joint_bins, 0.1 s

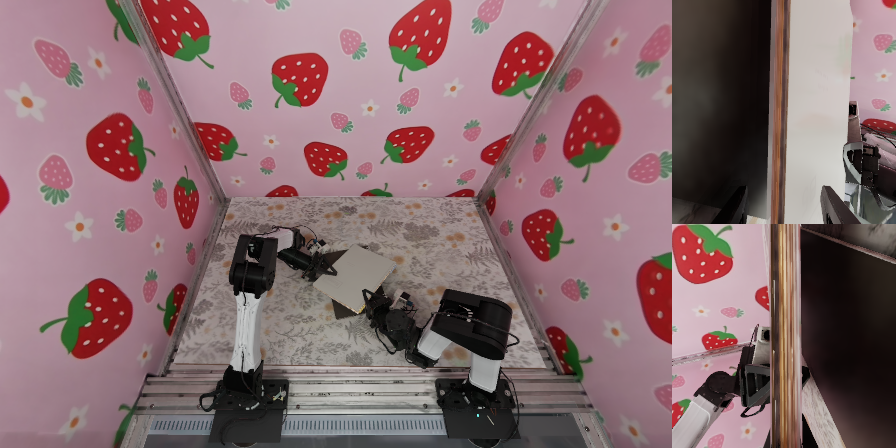R joints 60 109 19 75 30 105, 265 -24 68, 86 47 -23, -26 0 -97, 9. L joints -10 136 91 -64 66 15, 348 92 41, -28 -87 -39, -4 -40 92, 47. Camera -113 68 887, 63 0 -77, 0 -100 -1

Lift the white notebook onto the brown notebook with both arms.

128 128 128 128 128 128 0 133 134 141 109 126 141 128
